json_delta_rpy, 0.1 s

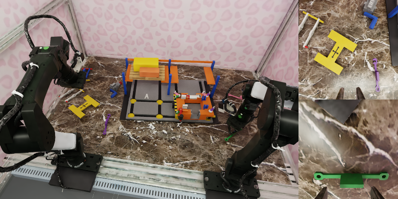R 238 -351 43, -2 1 -100, 68 -73 -2, 53. L 240 342 208, 42 0 -91, -1 -100 0, 16. Camera -278 -32 746, 67 10 -74, 15 -99 0

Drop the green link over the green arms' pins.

{"right": {"position": {"x": 0.4, "y": -0.1, "z": -2.2}, "grip": 0.55}}
